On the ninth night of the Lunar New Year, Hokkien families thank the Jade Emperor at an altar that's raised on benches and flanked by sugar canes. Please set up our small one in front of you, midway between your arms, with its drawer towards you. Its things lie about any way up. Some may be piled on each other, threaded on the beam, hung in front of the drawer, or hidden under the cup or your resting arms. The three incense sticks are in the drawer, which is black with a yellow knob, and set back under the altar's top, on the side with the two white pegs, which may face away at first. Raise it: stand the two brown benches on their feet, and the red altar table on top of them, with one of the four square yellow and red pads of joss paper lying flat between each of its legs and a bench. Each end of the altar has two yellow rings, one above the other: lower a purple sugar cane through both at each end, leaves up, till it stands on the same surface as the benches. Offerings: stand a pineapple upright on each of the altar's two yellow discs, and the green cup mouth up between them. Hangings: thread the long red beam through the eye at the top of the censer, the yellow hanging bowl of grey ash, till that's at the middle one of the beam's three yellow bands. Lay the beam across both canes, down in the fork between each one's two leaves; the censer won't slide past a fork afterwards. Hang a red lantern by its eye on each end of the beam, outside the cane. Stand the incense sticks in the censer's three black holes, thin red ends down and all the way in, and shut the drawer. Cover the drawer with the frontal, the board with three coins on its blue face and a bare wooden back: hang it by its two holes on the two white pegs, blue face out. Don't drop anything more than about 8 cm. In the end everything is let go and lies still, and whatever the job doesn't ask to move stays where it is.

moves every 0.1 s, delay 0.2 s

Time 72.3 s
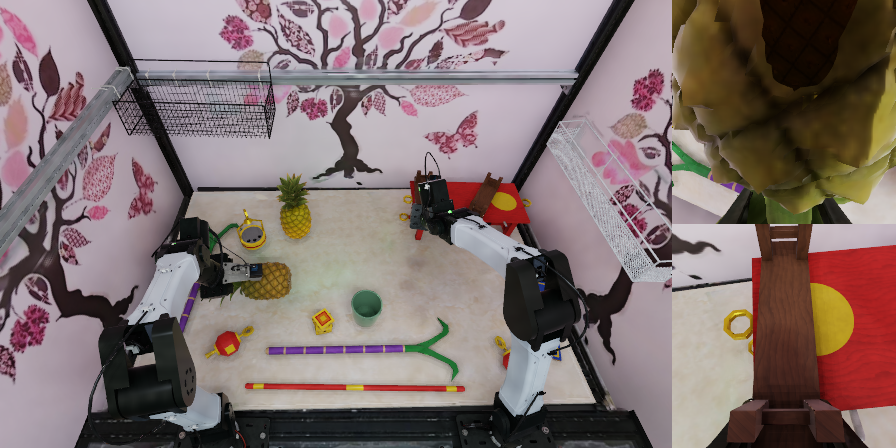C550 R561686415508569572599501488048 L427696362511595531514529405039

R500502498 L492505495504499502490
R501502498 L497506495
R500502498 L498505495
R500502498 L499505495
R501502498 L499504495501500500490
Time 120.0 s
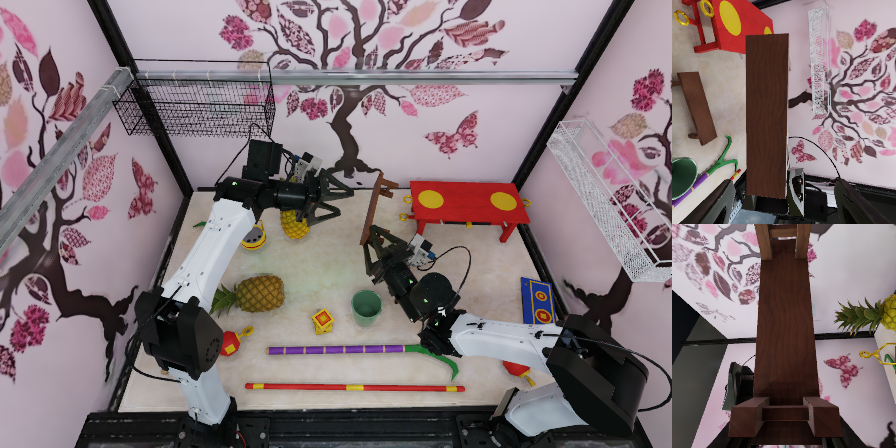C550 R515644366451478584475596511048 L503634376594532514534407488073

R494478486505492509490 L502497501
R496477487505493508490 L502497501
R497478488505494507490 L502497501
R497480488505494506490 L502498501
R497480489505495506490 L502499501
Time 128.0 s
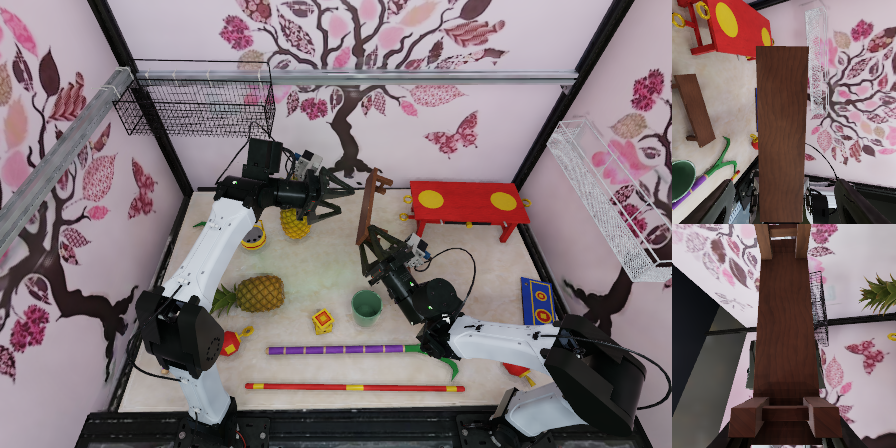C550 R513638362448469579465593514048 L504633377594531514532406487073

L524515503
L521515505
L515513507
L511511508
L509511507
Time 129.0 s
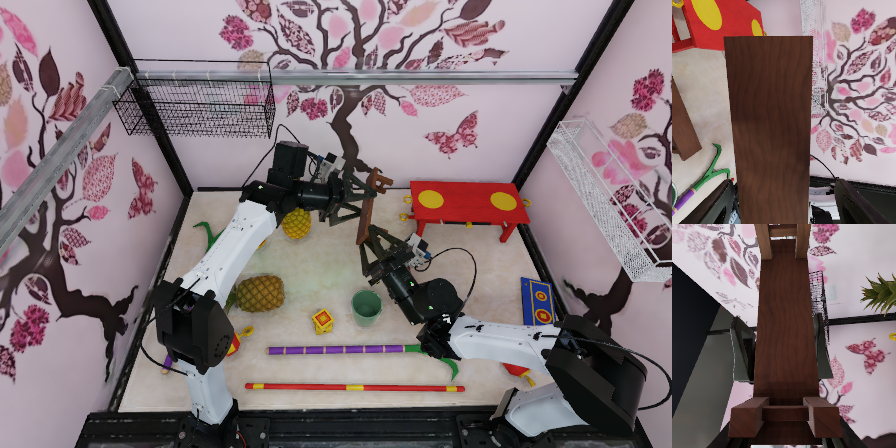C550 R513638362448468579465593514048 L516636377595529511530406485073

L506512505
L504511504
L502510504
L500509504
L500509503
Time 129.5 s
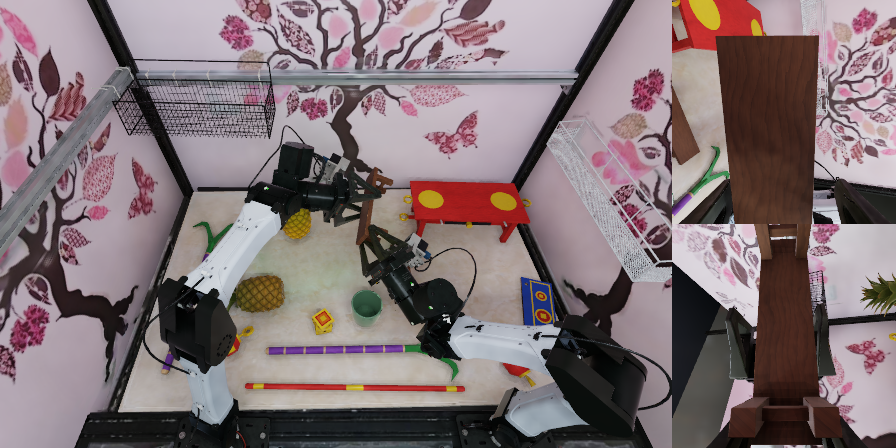C550 R513638362448468579465593514048 L518636378595529511530406485073

L500509503
L500509503
L500510503
L500509503
L500510503
L500509503
L500509503
L500509503
L500509503
L500513504498498502500
L501515504498498502500
L501514504498498502500
L501509503
L501505502
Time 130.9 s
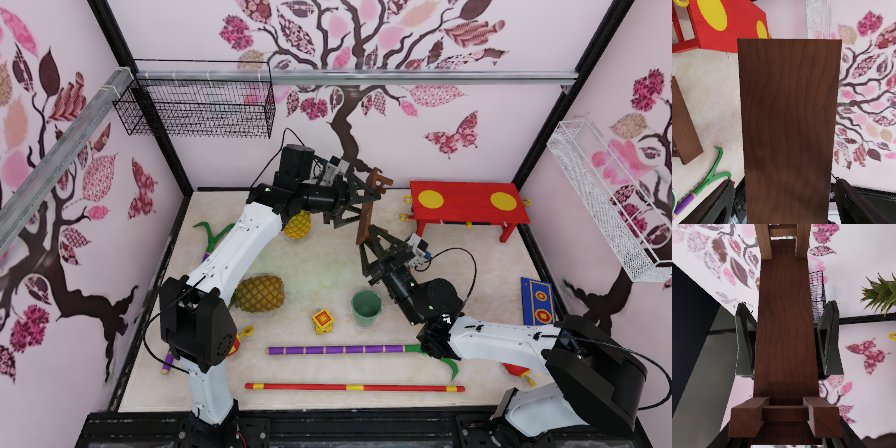C550 R513638362448468579465593514048 L518639379595530512532406487073

L501498500501500500500
L500494498501501499500
L500494498
L500494498
L500494498
L500494498
L500494498
L500494498
L500494498
L500496498
L500498499
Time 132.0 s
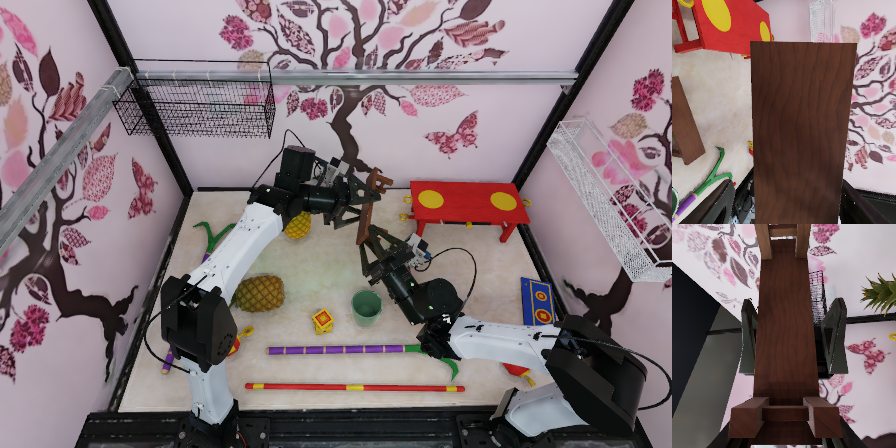C550 R513638362448468579465593514048 L518640379594531512532406487073

hold
hold
L500499499500500500493
L500499499500500500493
L500499500500500500486
L500499500500500500486
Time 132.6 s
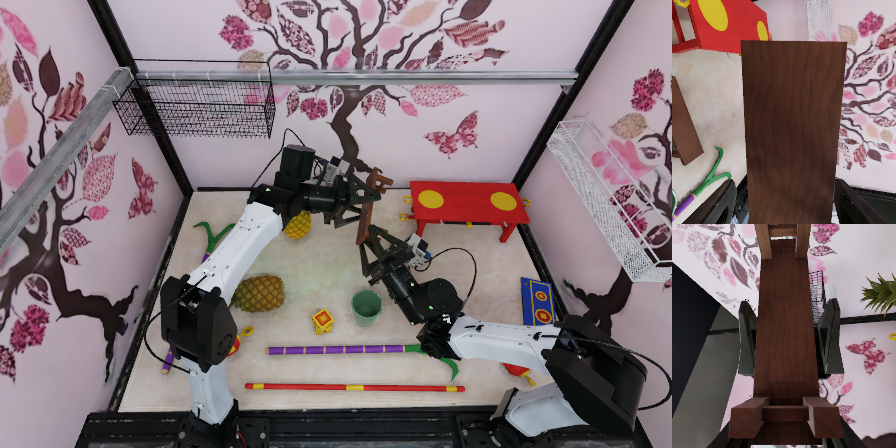C550 R513638362448468579465593514048 L518639379595530512531406487069

L500499500500500500486
L500501499500500500486
L500501499500500501486
L499502500500500501486
L499502500500500501493
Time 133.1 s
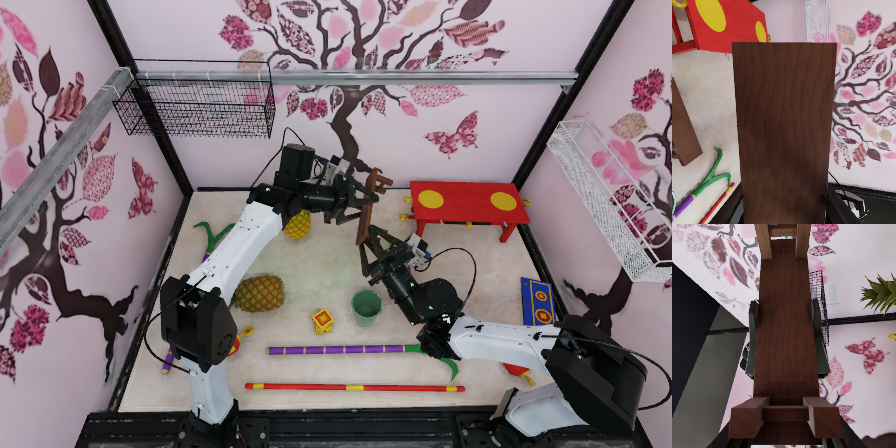C550 R513638362447468579465593514048 L518638379595530512531406486048

L500502500500500501493
L500502500500500501493
L500503500
L500502500
L500503500
L500503500
L500503500
L500503500
L500503500
L500503500
L500502500
L500502500
L500502500
L500503500
R501500501499500499528 L500503500
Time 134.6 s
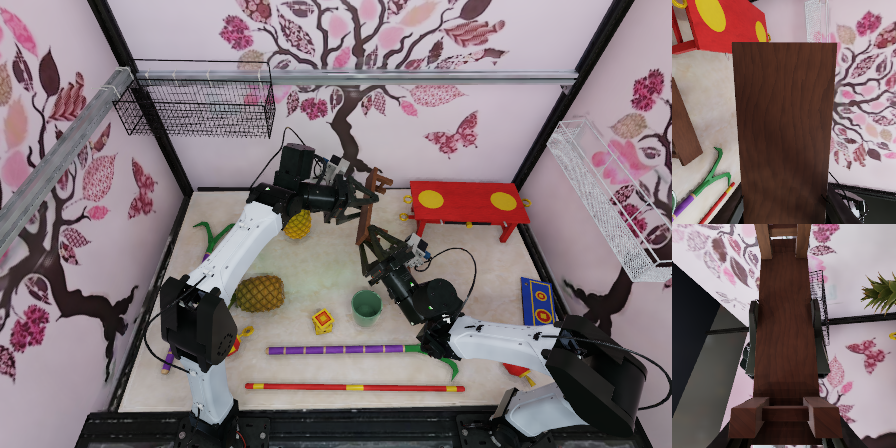C550 R513637362447468579465593514048 L518638379595530512531406486048

R500500501499500499528 L500503500
R500501500499500499518
R498505501
R498508502498500498500
R498508502498500498500
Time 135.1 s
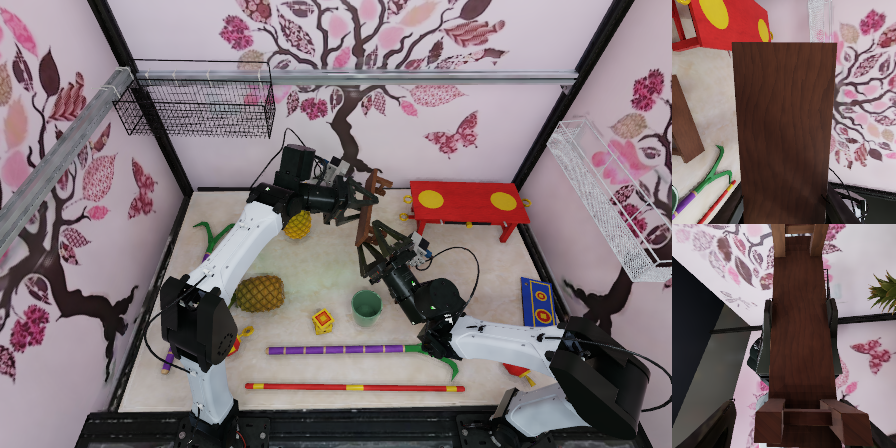C550 R513635361448466578463592515074 L518639378594531511532406487048

R498508502498500498500 L498499504499498499490
R498508502498500498500 L496500506497497499490
R498509502498500498500 L493501510493495498490
R498508502498500498500 L490502513490494498490
R498508502 L485503519485490498490
R498508502498500498500 L480503524482488497490
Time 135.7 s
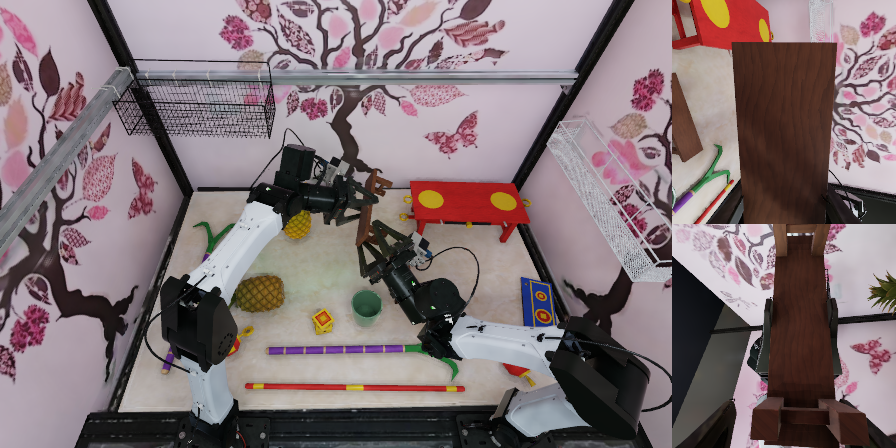C550 R513635361448466578463592515074 L518640379594531512532406492048

R498508502 L477502526479486497490
R498508502 L475503526478484498490
R498508502 L473508526478482500490
R498508502 L470513525479480503490
R498508501 L468523521486482510490
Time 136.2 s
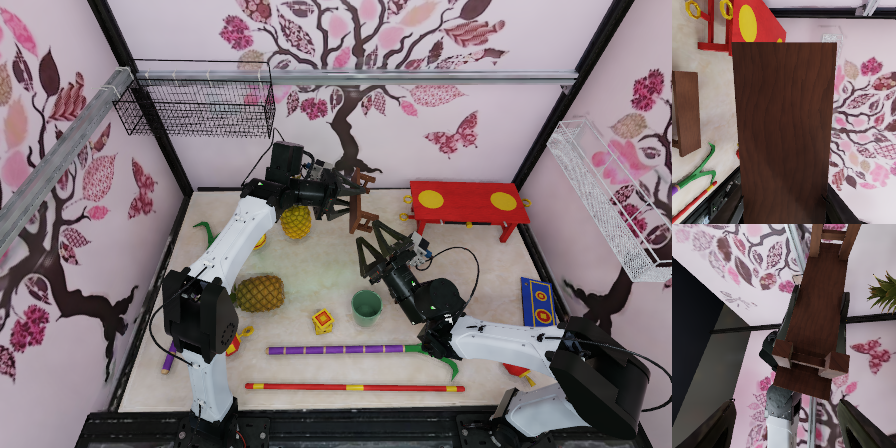C550 R513635361448466578463592515074 L510642388592533520530406518048

R498508501 L466531517493484516490
R498508501 L470535508500489521490
R498507502 L473536502505494524490
R498508502 L477536496507499525490
R498508502 L478537491508502527490
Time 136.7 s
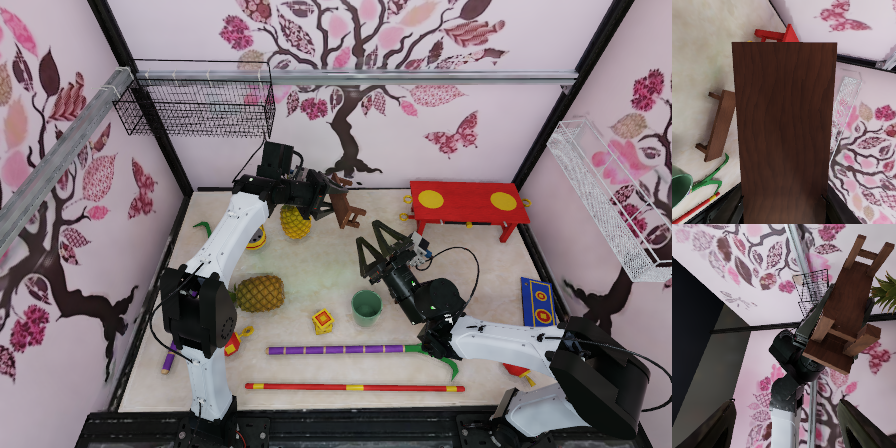C550 R513635361448466578463592515074 L501651394582548531539413530048

R498508502 L480535487508504527490
R499508502 L481532484508506528490
R498507502 L482528482507507528490
R498507501 L481524481507508527490
R498507501 L479524481506508527490
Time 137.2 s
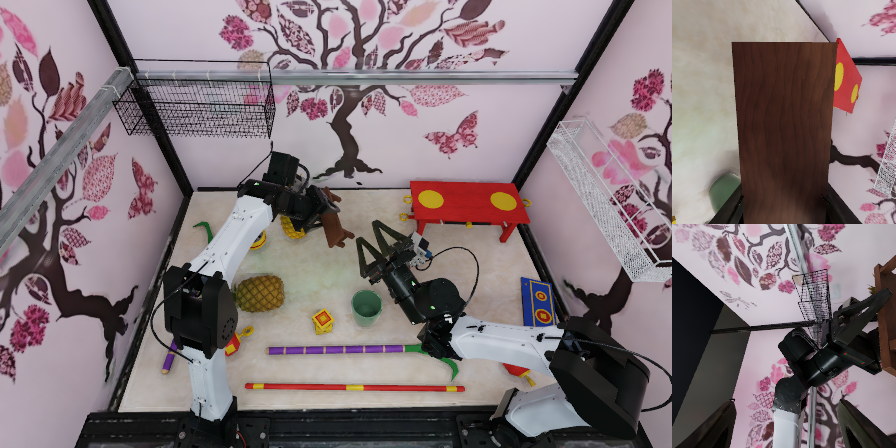C550 R513636361448467578464592515074 L495666393565568533565427521048

R499507502 L478525480505508528490
R499507502 L477524480505508528490
R499506502 L476524480504508528490
R498507501 L474524480503508528490
R498507501 L473524482502507528490
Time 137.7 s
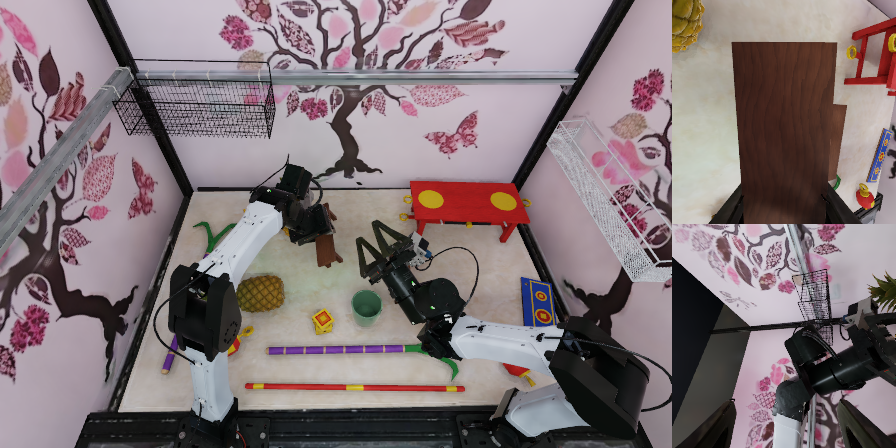C550 R513636362448467578464592515074 L490679387542585530588454506048

R498507501 L471527482500506528490
R499506502 L470530483498505528490
R499506502 L475522486498502521490
R499506501 L476524489497499518490
R498506501 L477527491496497515490
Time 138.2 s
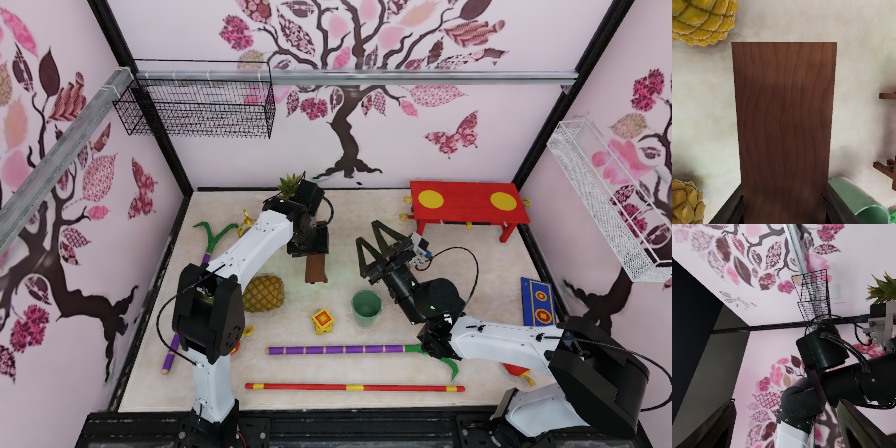C550 R513636362448467579464592515074 L484688382521594528598479497048

R499506501 L478529491496496514490
R499506501 L482525493496497511490
R499505501 L487521495498497508490
R499505500 L490518497499498506490
R499505501 L492518497499498505490
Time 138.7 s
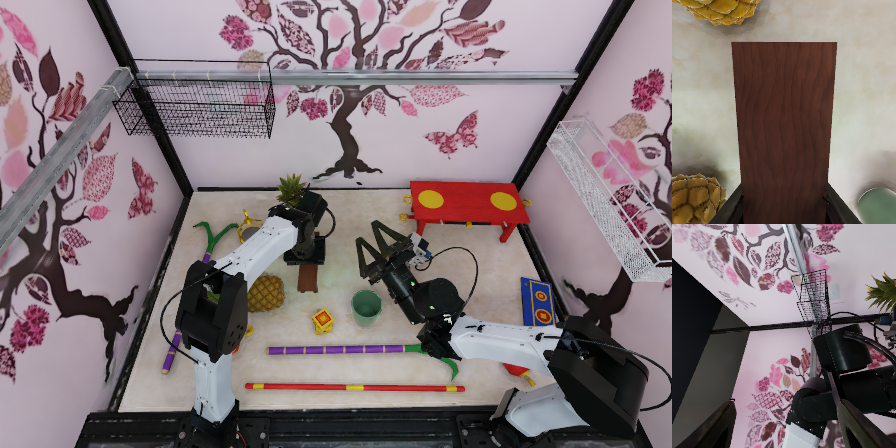C550 R513636362448467579464592515074 L479696380507596525600493498048

R499505501 L493517497499498504490
R499505501 L493516497499498504490
R499505500 L493513496498498504490
R499505501 L493513496498498504490
R499505501 L493514496498498504490
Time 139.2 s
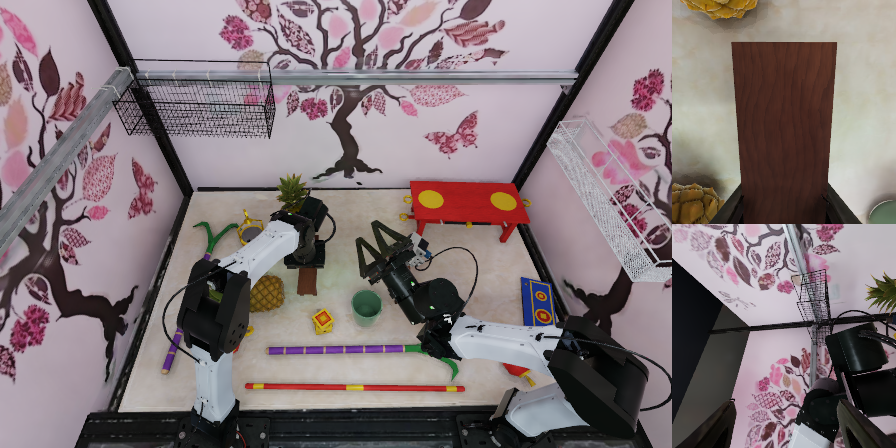C550 R513636362448467579464592515074 L478701380506596526600494498048

R499505501 L493513495498498503490
R499505501 L493511495498498503490
R499505501 L493509495498498503490
R500505501 L493507495498498503490
R499504501 L493507494498498503490
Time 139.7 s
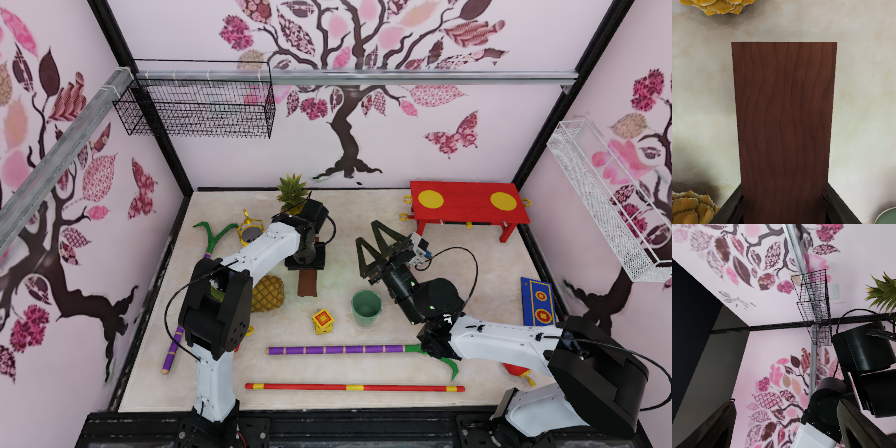C550 R513636362448467579464592515074 L478702380506596526600494498048

R499504501 L493507494498498504490
R499505501 L492507494498498504490
R499504501 L492507494498498504490
R499504501 L492507494498498504490
R500504501 L492507494497498503490
R500504501 L492507493497498503490
R499504501 L492507493497498503490
R499504500 L492507494497498503490
R499504500 L492507494497498503490
R502506497 L492507493497498503490
R505507494 L493507493497498503490
R512512484 L493507493497498503490
R519513475 L492507494497498503490
R524510467 L492507494497498503490
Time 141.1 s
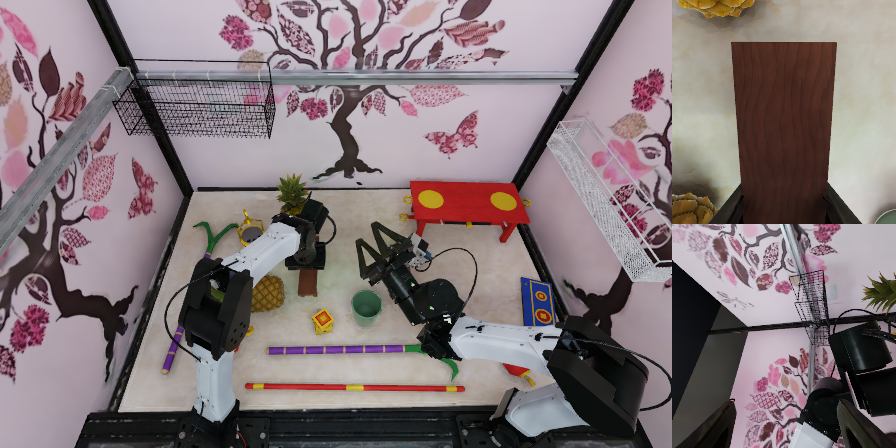C550 R513639361447470579466593513074 L479702381506596526600494498048

R527505466 L492507494497498503490
R522504474502502497500 L493507493497498503490
R517505483503504493500 L493507493497498503490
R509507493503505485500 L493506494498498503490
R503516499502506477500 L493506494498498503490
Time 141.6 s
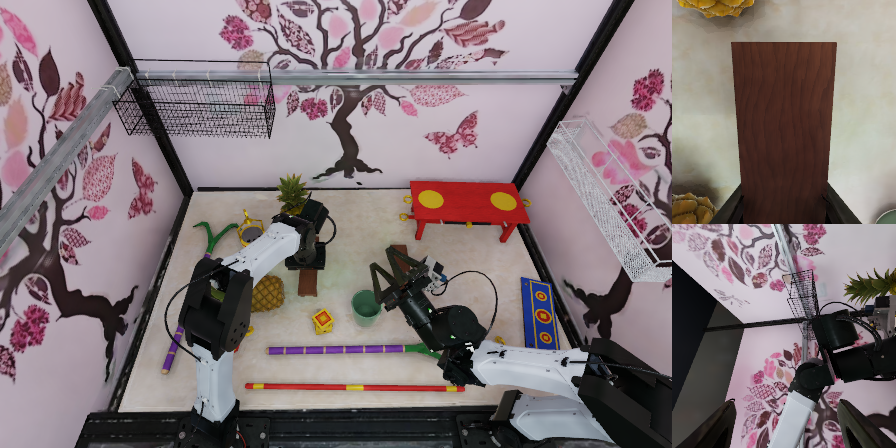C550 R521642350446470579467593514074 L479703381506596526600495498048

R499521503501505472500 L493506494498498503490
R497521505501505470500 L493505495498498503490
R496518506501504470500 L494504496498498503490
R496515506501503469500 L494504496498498503490
R497515506501502469500 L494504496498498503490
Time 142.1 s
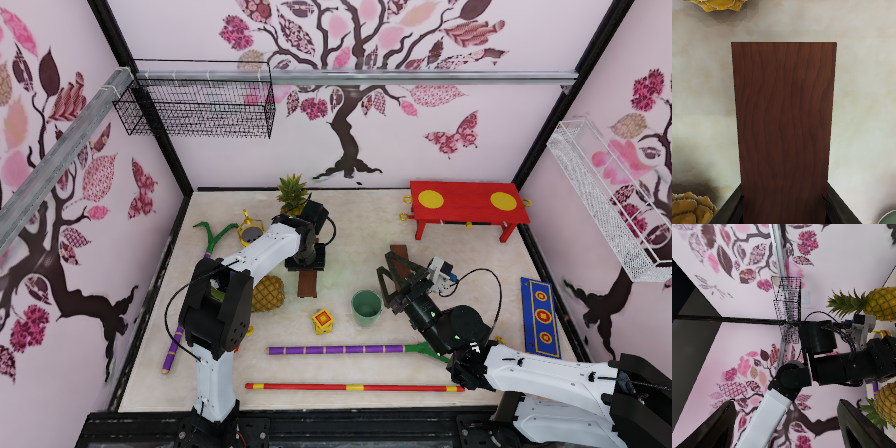C550 R521647350444483581495598517074 L478703380505597526600495498048

R498515506501501469500 L494503496499498503490
R499517505500500468500 L494502496499498503490
R500517505500499468500 L495502496499498502490
R501516504500498469500 L495502496
R502516503500497469500 L496502495
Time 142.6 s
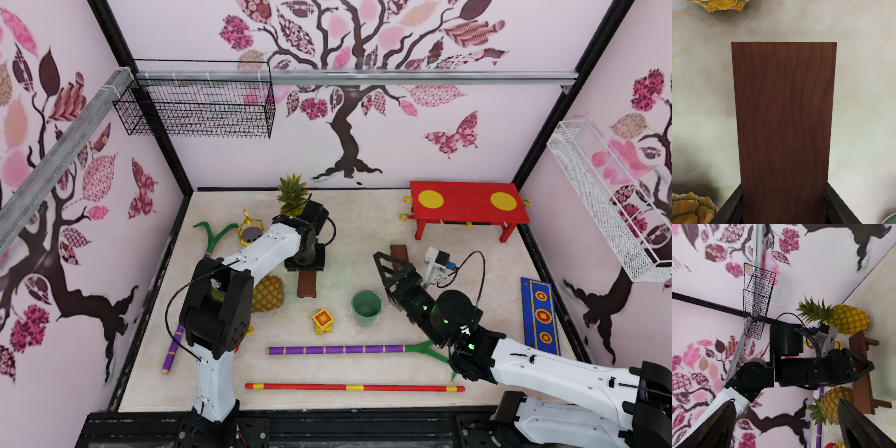C550 R520650352443501582526595517074 L478704380504597526600496499048

R503516501499496469500 L495502495
R503516501498495469500 L496502496
R504516500498494470500 L496502496
R505518500497494470500 L496501496
R506521499496493469496 L496502496
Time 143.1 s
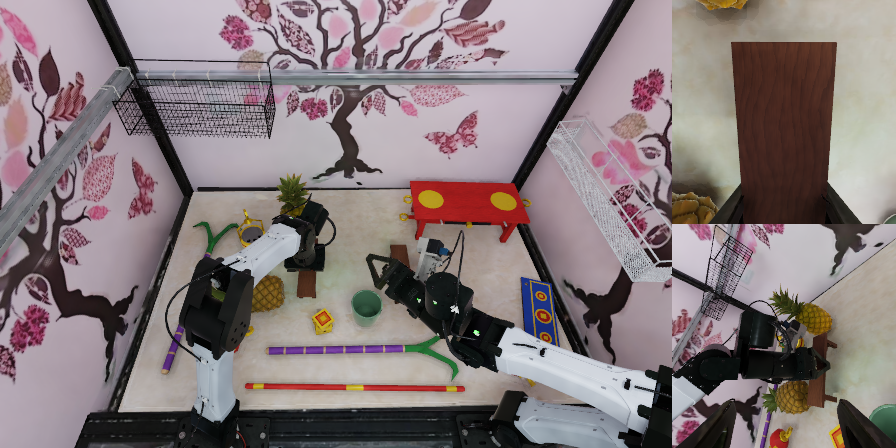C550 R519653354444521580557580519074 L478704380504597526600496499048

R506521499496492469500 L496502496
R508519498495491470500 L496502496
R509519497495490471500 L496501496
R510519495494489471500 L496501496
R510519494493488471500 L497501497
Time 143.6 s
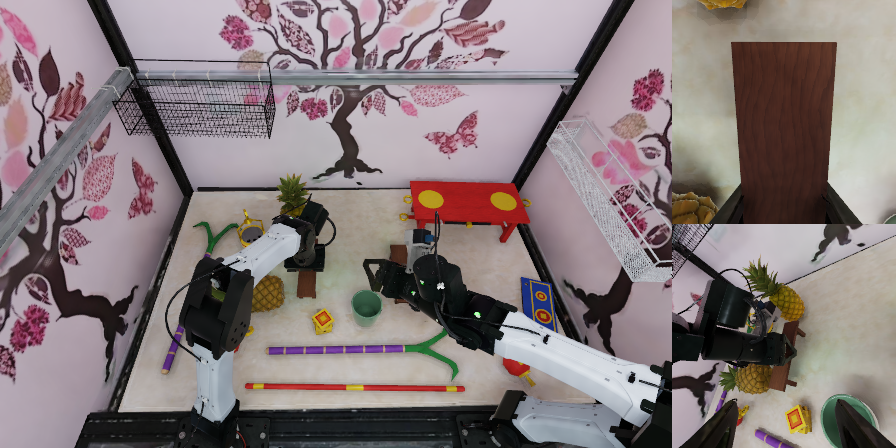C550 R520658355448545573580555523071 L478704380504597525600496499048

R511518494492488472500 L497500497
R512518493492487473500 L497500497
R513518492491487473500 L497500497
R514519490490486474500 L497500497
R514518490489485474500 L497500497
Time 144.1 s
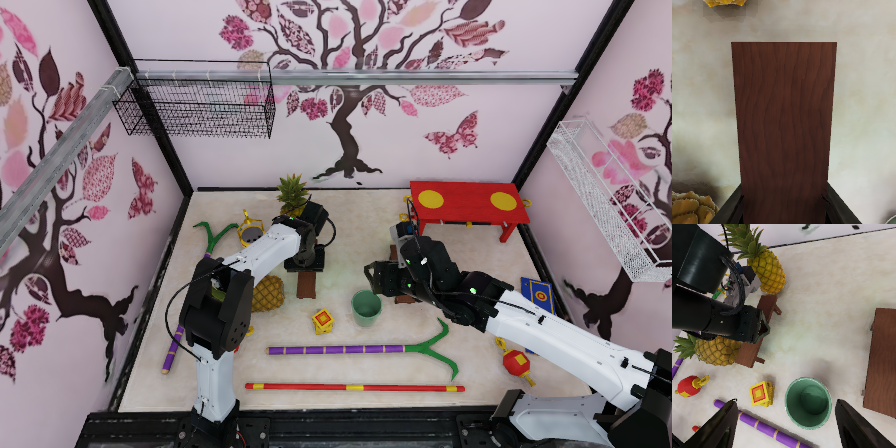C550 R521662354456565561590530533071 L477704380504597525600496499048

R516518489487484475500 L497500498
R516517488487484477500 L498499498
R516516487487485479500 L499498499
R515514486489488483500 L499498499
R514512487489489485500 L499498499
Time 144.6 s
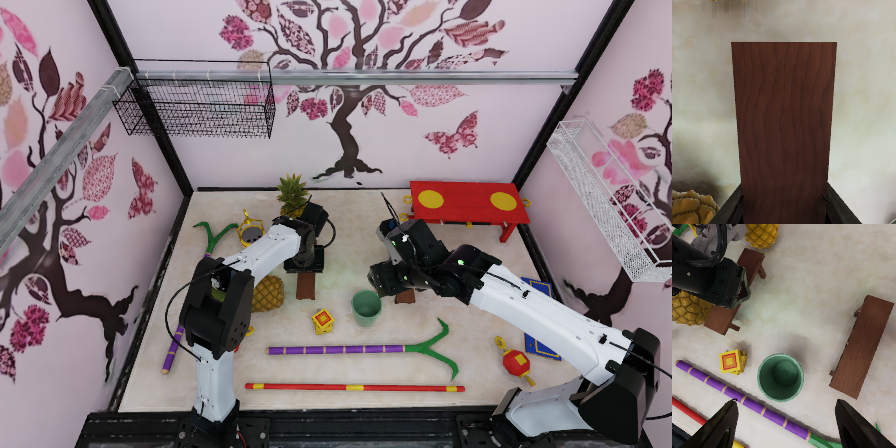C550 R524667353467583545588510546071 L477705379503597525600497500048

R514510488489489485500 L499497499
R513508490490490487500 L499497499
R512508490490491489500 L499497499
R511506490493493491500 L499497499
R509503492495495494500 L499497500
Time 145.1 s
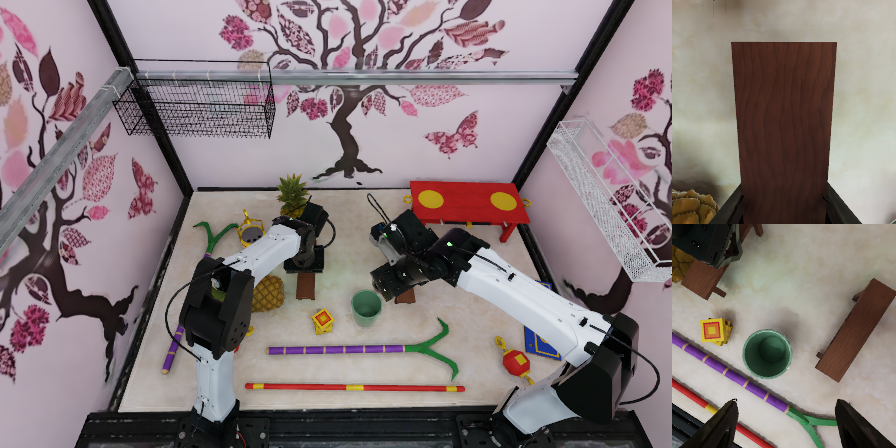C550 R527670351475591534583502556071 L477705379503597525600497500048

R507502494497497496500 L499497500
R505501495497499497500 L500497500
R504501496497500498500 L500497500
R504501497498500498500 L500497501
R504501497 L500497501
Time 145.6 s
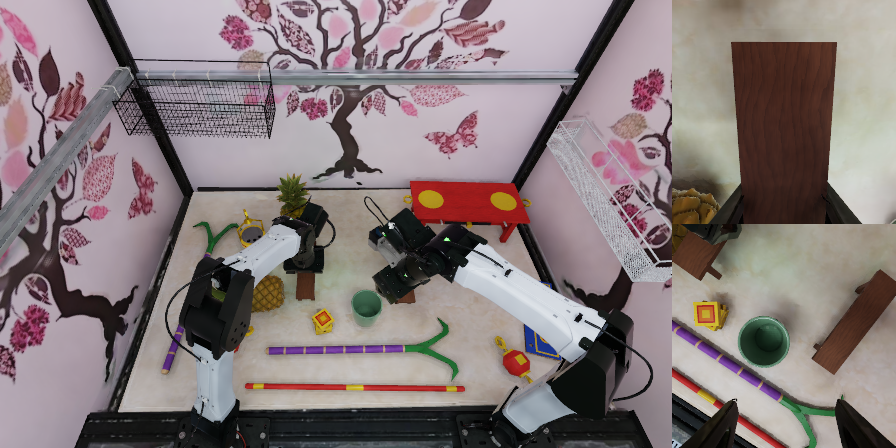C550 R528671350478593530580500560071 L477705379502597524600498500048

R504501497 L500497501
R504501497 L500497501
R504501497 L500497501
R504501497 L500497501
R504501497 L500497501
R503501498 L500497501
R502501499 L501497501
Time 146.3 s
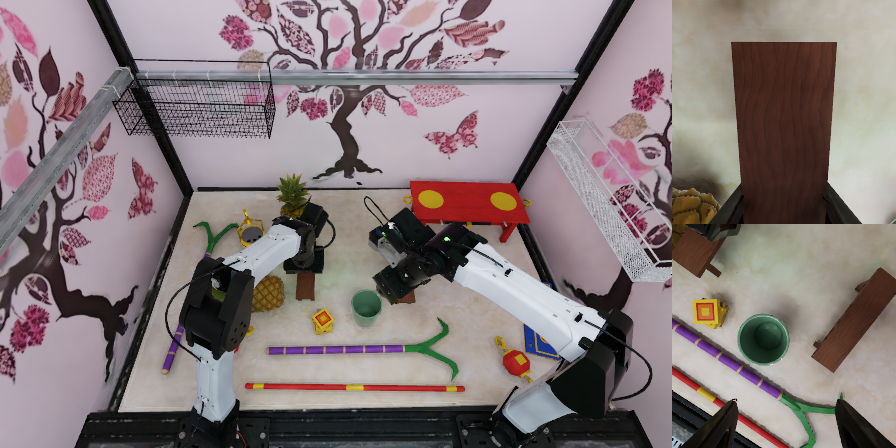C550 R529671349479593529580500560071 L477705379502597524600498500048

L501497501
L501497501
L500501501
L500504502
L500508502
L500510502501501500490
L500512502
L500511502
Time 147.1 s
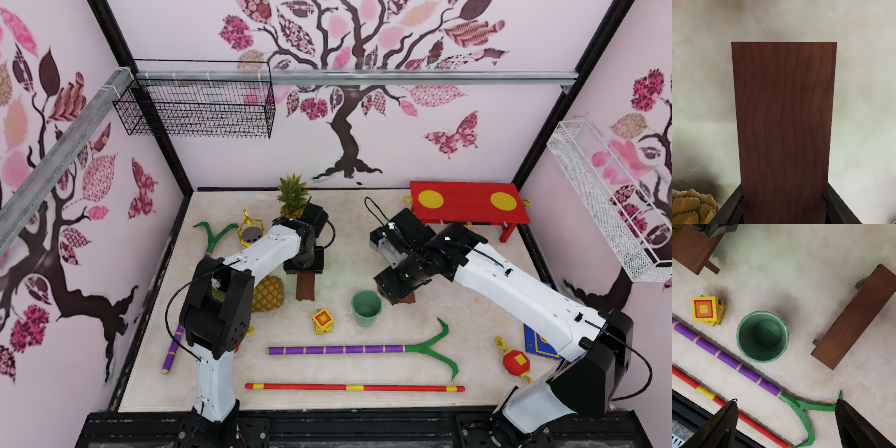C550 R529671349479594528580500560071 L476706379502597524600498500048

L501512503
L501512503
L501511503
L501510502
L501509501
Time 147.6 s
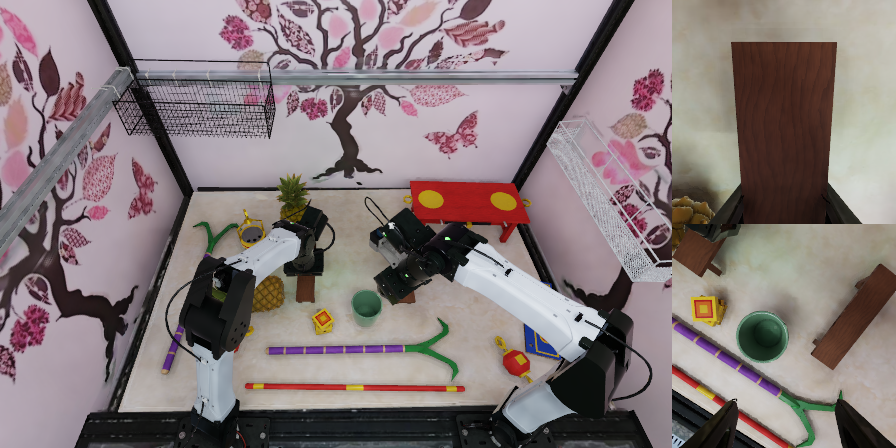C550 R529671349479594528580500560071 L477708379503597525600497500048

L500509501
L500509501
L500509501
L500508501
L500508501
L500508500
L500509500
L500508500
L500508501
L500508501
L501508501
L501508501
L501508501
L500508501
L500508501
L500508500
L500508500
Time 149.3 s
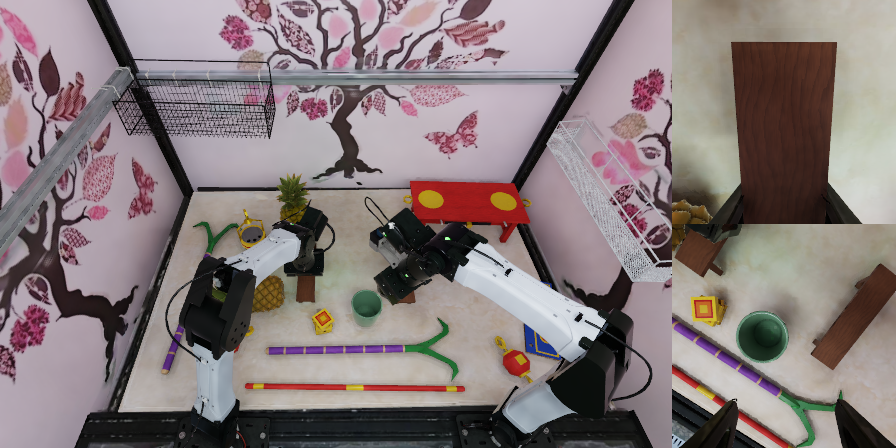C550 R529671349479594528580500560071 L477708379503597526600497500048

L500508500
L500508500
L500508500
L500508500
L500508500
L500508499
L500507499
L500504499
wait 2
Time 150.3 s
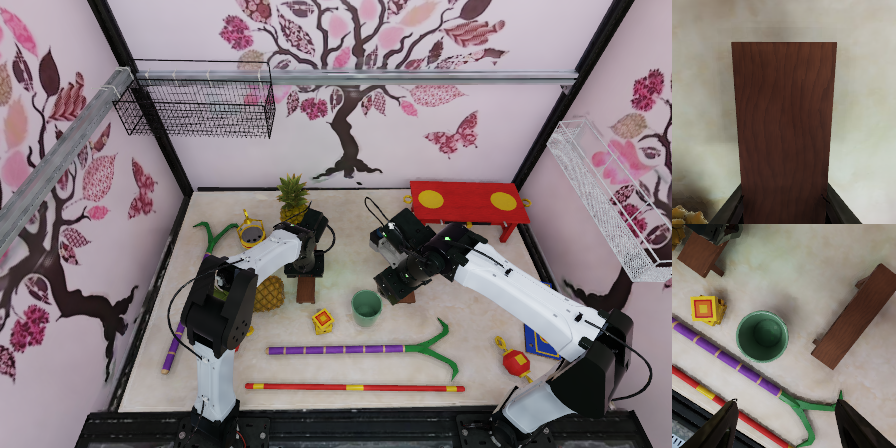C550 R529671349479594528580500560071 L477710379503597525600497500048

hold
hold
L500501500500500500527
L500501500500500500527
L500501500500500500518
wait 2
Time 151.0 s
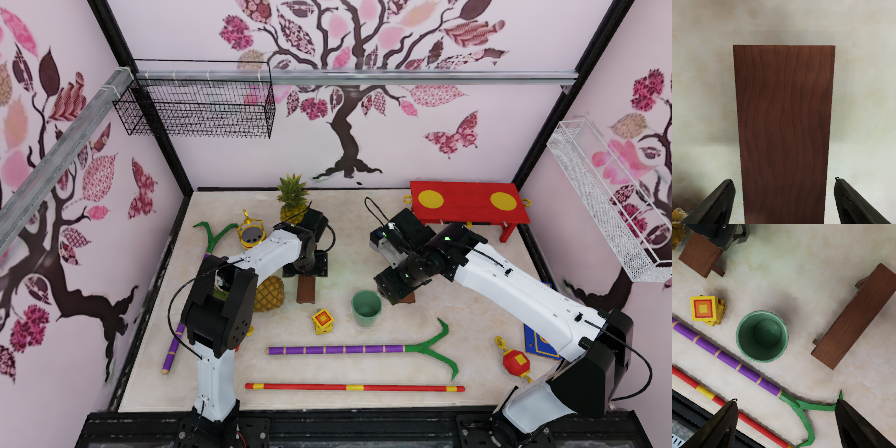C550 R529671349479594528580500560071 L477710379503597526600497500073

hold
L499496498
L499491497
L499480494
L499469492
R496501499499500500500 L499457492
R492503499 L500446494503501497500
R480508497496499499500 L497440495506505493500
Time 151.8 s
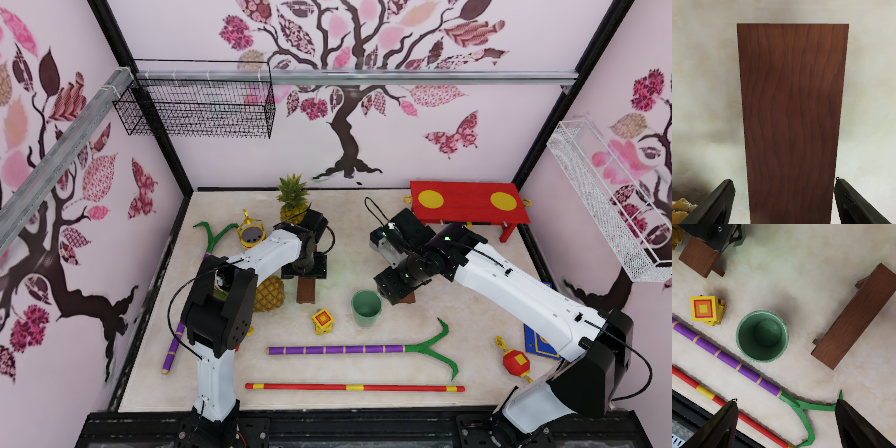C550 R529671349479594528580500560071 L476708377501598522600499500073

R470512496495498498500 L494441495506510490500
R459514494494498498500 L489446493506512487500
R456513492495498499500 L485451493507513485500
R460510492496499500500 L487457492507513485500
R460511492497500500500 L488462488507513484500
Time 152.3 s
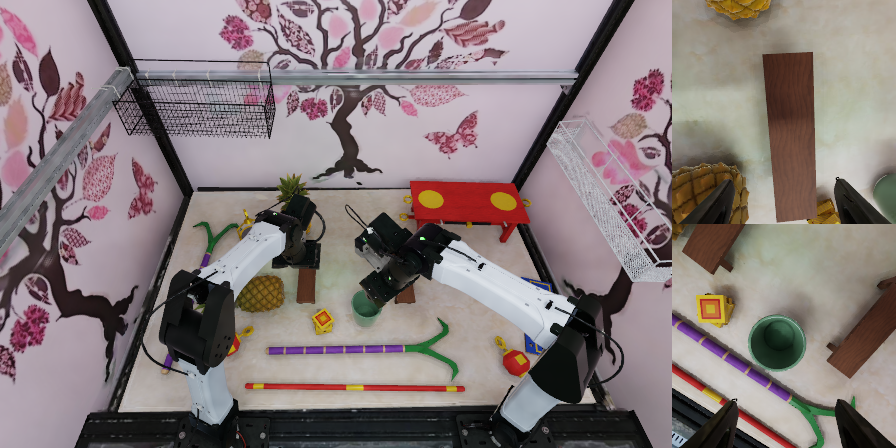C550 R519677348482596521578500563071 L471690377512595529599490492073

R459512492497500499500 L489464487508513483500
R458513492 L488464487509513483500
R459517492498501498500 L487461488513512483500
R461519492498502498500 L487459489516512483500
R463518493499503498500 L489461489516511485500
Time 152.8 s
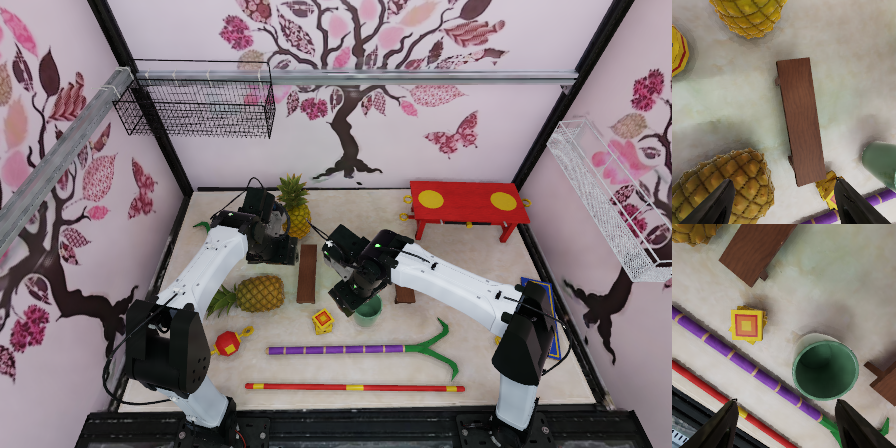C550 R503684344484597516576502565071 L462680373529589534595476481073

R470523494498505497500 L487459489519511486500
R476527496498507497500 L486457489522512486500
R484523498499507497500 L490463490520510488500
R489522501500506498500 L489460490523510490500
R490519504502504500500 L489458489525511491500
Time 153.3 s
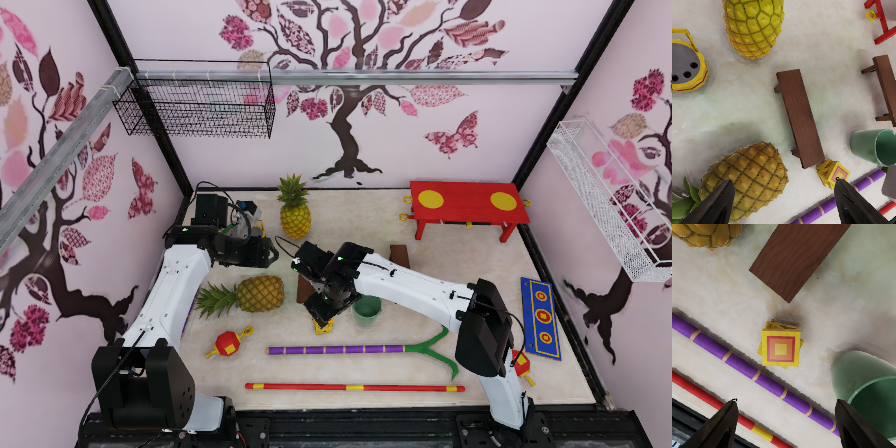C550 R493694342488599512578502562071 L451670368543577547590467471073

R490513505503502501500 L492463490522510493500
R492514504503501500500 L489460489525509495500
R494515503 L489459488527510497500
R495513502 L493466490522508497500
R496510501 L492464490524508500500
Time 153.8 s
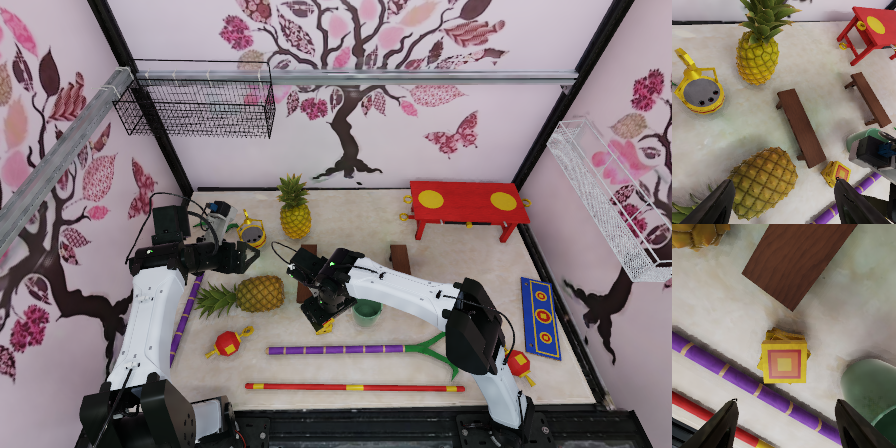C550 R491698343488599512580502560071 L443661365549563560587470460073

R496507501 L495466490524508501500
R497506501 L494469489522507501500
R497506501 L495468491521507502500
R498506500 L498470492519507503500
R498505499 L499473492517506503500
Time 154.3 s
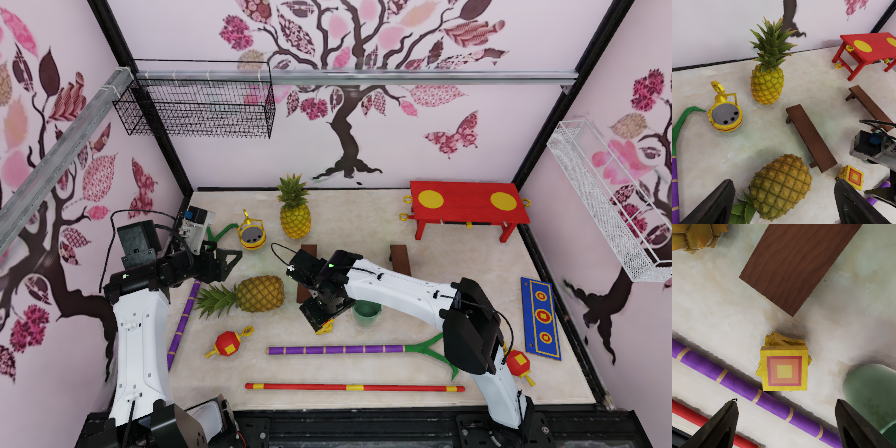C550 R490700343488598513580502560071 L436654362549550571586482453073

R498504499 L501477492515506502500
R498504499 L502478493514506502500
R498504499 L501479494513505502500
R498504499 L501479493513505502500
R498504499 L503480493512505502500
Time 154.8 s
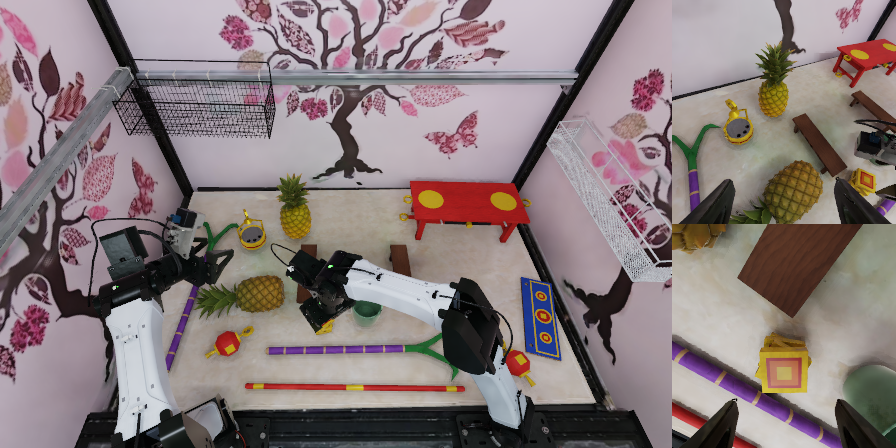C550 R490700343488598513580502560071 L433650360548544576586490450073

R498504499 L504481494511505502500
R498503499 L504482494510505501500
R499502500 L504484495509504501500
L505485495508504500500
L507486496507504500500
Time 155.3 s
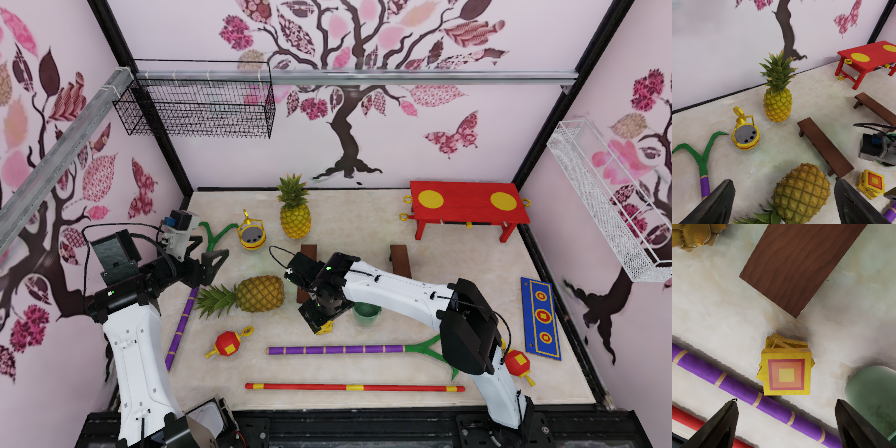C550 R490701343489598514580501560071 L431648359548540578586496450073

L507486496507504500500
L507486496506504500500
L507487496506504499500
L507486496506504499500
L507486496506504499500
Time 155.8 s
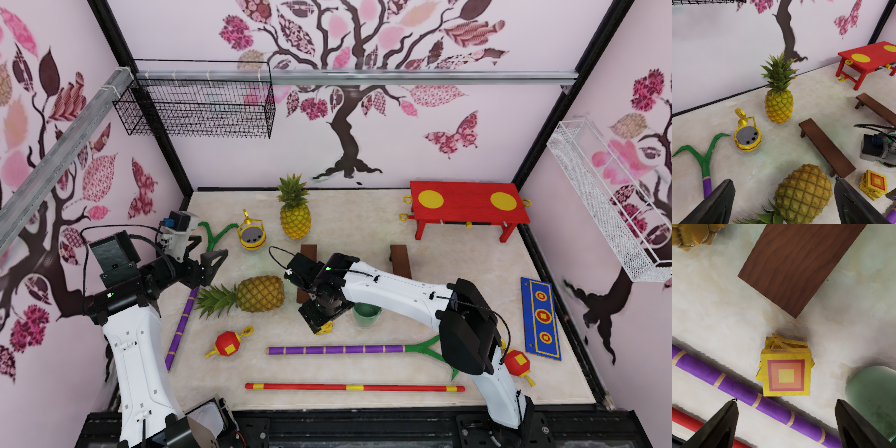C550 R490701343489598514580500560071 L431648359548539578586497449073

L507487496506504499500
L506487496506504499500
L506487496506504499500
L506487496505503500500
L506487496505503500500
L506487496505503500500
R499504502 L506487496505503500500
R498508502 L506487496505503500500
R498512503 L506487496505503500500
R499514503 L506488496505503500500
R500515502 L505490498504503499500
R502516501 L502493499503502500500
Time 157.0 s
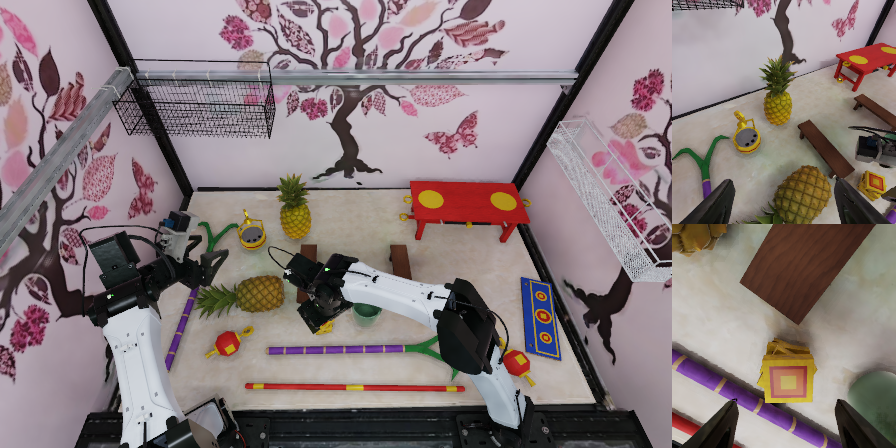C550 R489703344488598515580501560071 L432646359549538579585498448073

R503515500 L501495500
R503515501 L500496501
R502514501 L500496501
R502512500 L500496501
R503510499 L500496501
